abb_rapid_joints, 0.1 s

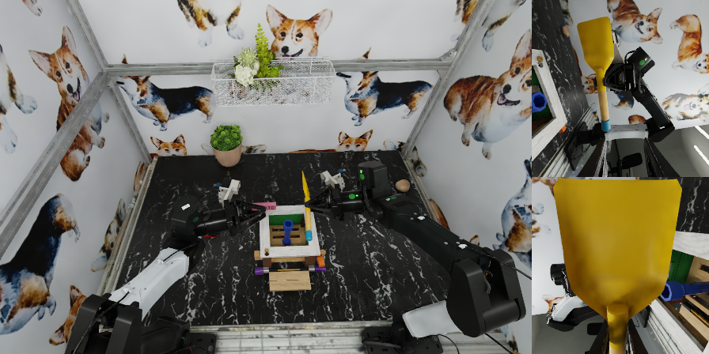R joints 14 82 57 -11 -66 51, 300 -67 248, 9 96 -25, 7 -26 -96, 15. L joints -16 70 35 38 63 -82, 259 70 286, 18 -98 1, -17 -2 99, 35. Camera -130 61 891, 64 -1 -76, -3 -100 -1
T_ROB_R: MoveAbsJ [14.5,82.3,57.5,-10.8,-65.5,51.0], vmax, fine, tool0;
T_ROB_R: g_MoveTo 15.5;
T_ROB_L: MoveAbsJ [-16.0,70.0,34.5,38.2,62.6,-82.5], vmax, fine, tool0;
T_ROB_L: g_MoveTo 34.8;

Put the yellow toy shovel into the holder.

T_ROB_R: MoveAbsJ [19.2,83.4,53.9,17.0,-66.0,68.9], vmax, fine, tool0;
T_ROB_R: g_MoveTo 0.0;
T_ROB_L: MoveAbsJ [-16.0,70.6,35.1,40.8,61.5,-83.4], vmax, fine, tool0;
T_ROB_L: g_MoveTo 33.8;
